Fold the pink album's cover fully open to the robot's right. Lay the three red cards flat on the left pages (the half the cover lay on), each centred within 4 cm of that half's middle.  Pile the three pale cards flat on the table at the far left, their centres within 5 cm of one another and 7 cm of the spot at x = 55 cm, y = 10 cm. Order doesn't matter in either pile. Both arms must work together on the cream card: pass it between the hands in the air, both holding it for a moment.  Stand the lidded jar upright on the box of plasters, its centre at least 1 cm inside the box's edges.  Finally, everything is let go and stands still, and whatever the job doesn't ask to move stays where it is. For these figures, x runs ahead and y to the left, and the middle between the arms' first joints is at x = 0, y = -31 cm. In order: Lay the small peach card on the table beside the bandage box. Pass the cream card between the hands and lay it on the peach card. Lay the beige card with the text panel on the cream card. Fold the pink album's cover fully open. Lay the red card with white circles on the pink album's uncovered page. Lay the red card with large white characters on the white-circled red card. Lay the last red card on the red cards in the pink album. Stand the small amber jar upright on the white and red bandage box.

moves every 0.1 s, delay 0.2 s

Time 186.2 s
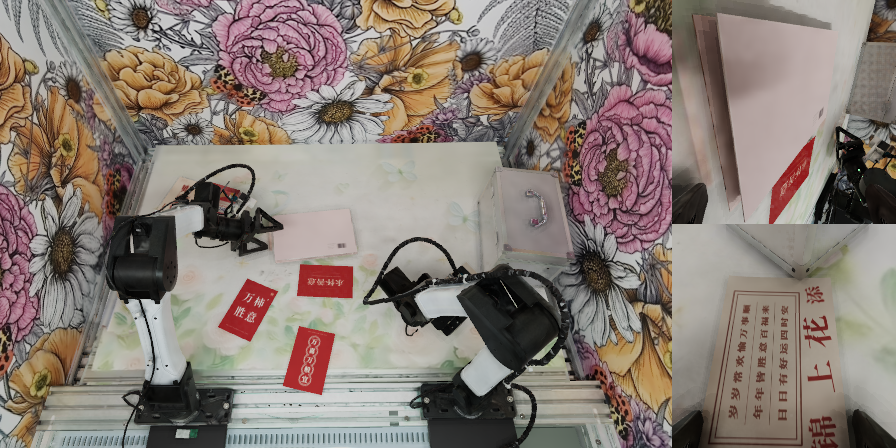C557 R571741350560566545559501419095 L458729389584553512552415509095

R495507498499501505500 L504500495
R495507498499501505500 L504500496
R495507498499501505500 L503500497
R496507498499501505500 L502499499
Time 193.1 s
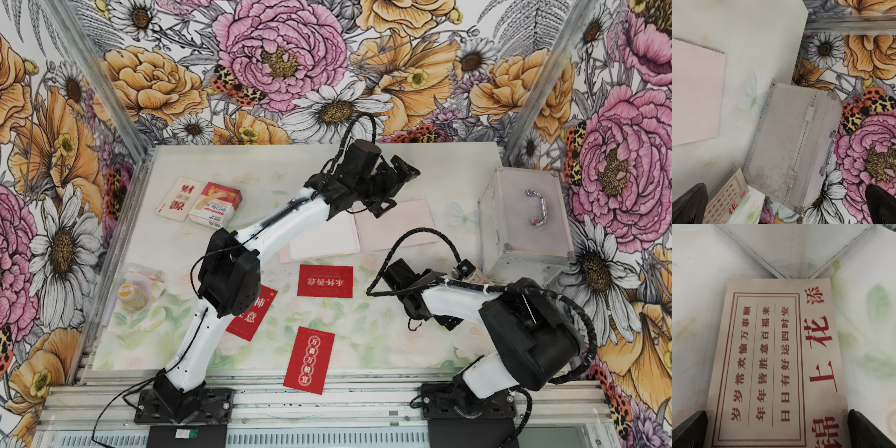C557 R571735350559569543559500419090 L540692400576553539546415525095

R498500501
R498501501 L500502499
L500502499
L500502499
L499502499
L499502499
L499502499
hold
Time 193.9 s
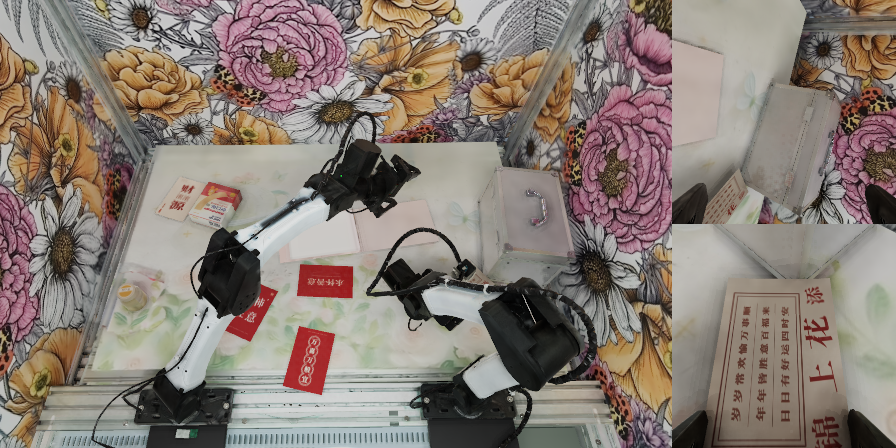C557 R571735350559569543559500419090 L540691400576552539546415524095

hold
hold
hold
hold
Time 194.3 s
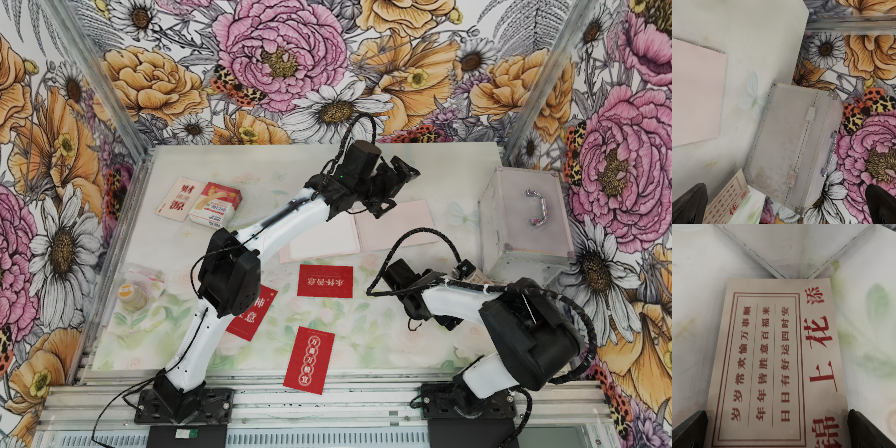C557 R571735350559569543559500419090 L540692400576553539547415525095

R500488492 L489500493500503502500
R500475484 L478500486500506504500
R501467480 L473497481500508506500
R501462477 L473480485503512505500
R504463472497499498500 L474469491506515505500
R505466471495499497500 L477472492506516506500
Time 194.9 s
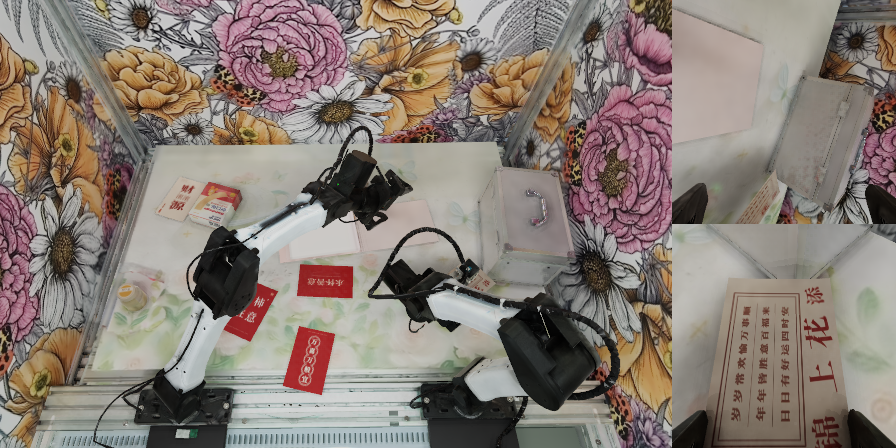C557 R570728348556569546559505420090 L535701396573560533554420527095

R500471479495492497500 L476479490506519509500
R494477487495485496500 L475483488506522511500
R487486496496478496500 L473488486506524513500
R483491504496474496500 L471497487506525515500
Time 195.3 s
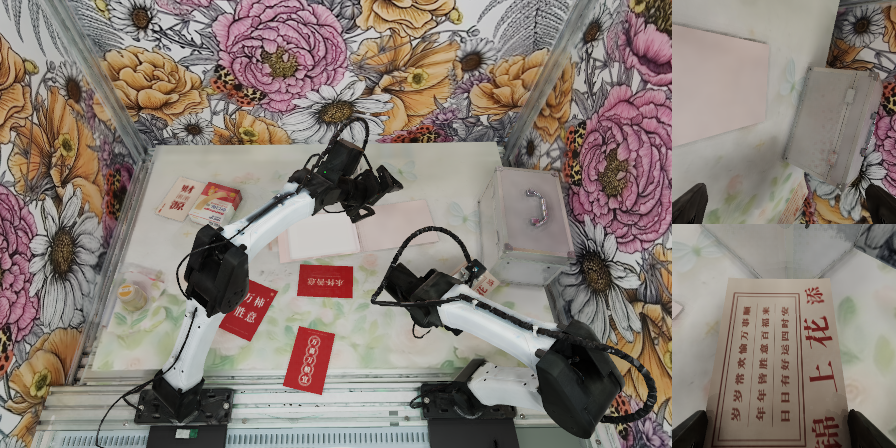C557 R568718343554569548562506421090 L529698396572563527561423519095

R480495509497472496500 L469510486505526517500
R478498512498471496500 L468520484504526518500
R476500513498470496500 L468521483505526517500
R474499515498469497500 L468515483507526515500
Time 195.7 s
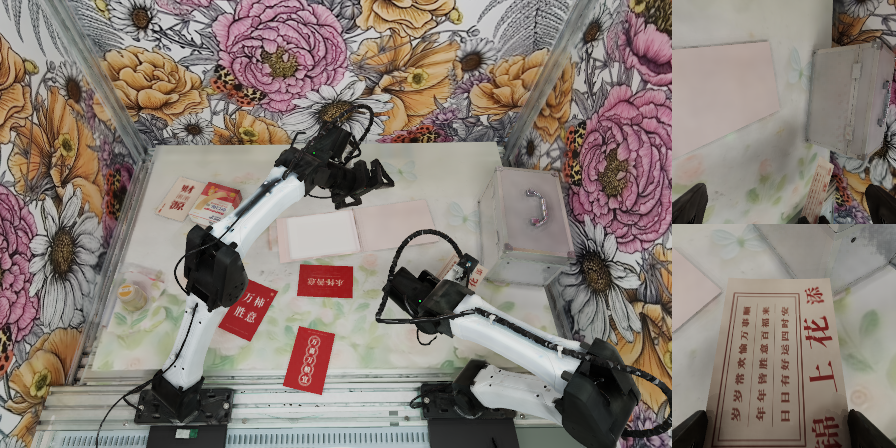C557 R563714344542569559579504439090 L521692396569570519572430495095

R472499516499469497500 L470510485509526513500
R471498517500468498500 L471507487510526511500
R471498517500468498500 L471507488511526510500
R470497517500468499500 L471507489512526509500
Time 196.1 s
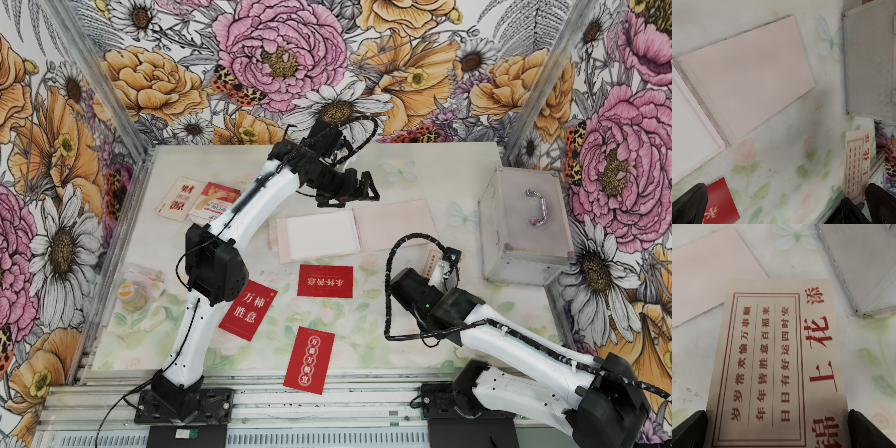C557 R557714346528570566592502460090 L513696394562578511577441476095

R468496518501468500500 L471506490513526508500
R467496517502467500500 L470503489514526507500
R466496517502467501500 L470495489516526505500
R465495516503466501500 L471487489518526502500
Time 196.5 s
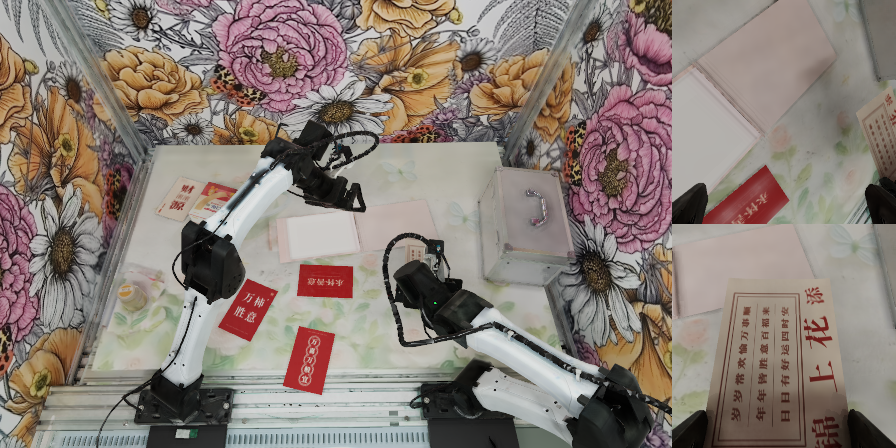C557 R549714351508572569599500489090 L505701393556582505573453450095

R464493517503466502500 L473481491519526500500
R464494516503466502500 L475480493520526498500
R463493516503466502500 L477482495520526497500
R462489516504465503500 L477485493519527496500
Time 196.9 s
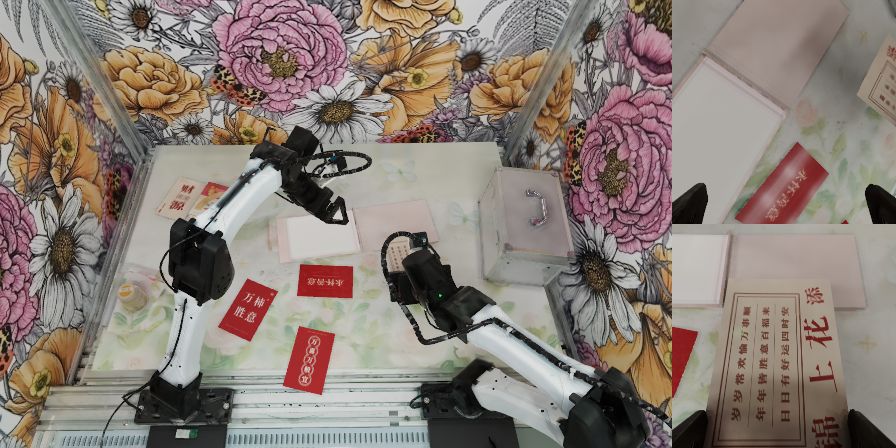C557 R542715355489573567599500516090 L497704390553585502560464429095

R461484518506465504500 L479485493519527494500
R461481519507465505500 L480484493518528492500
R461481519507465505500 L482482492518528491500
R461482517507465505500 L483481492518528490500
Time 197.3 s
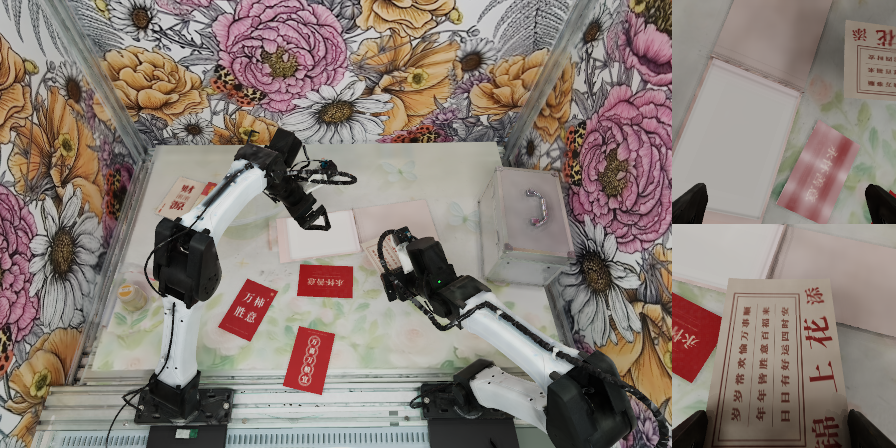C557 R535717358472576559591501542090 L489705390554584502542475413095

R462482516507465505500 L483482490517528489500
R463482515507465505500 L484482489516528488500
R464482515507465505500 L485484488515528487500
R465484513506466505500 L487486486514528487500
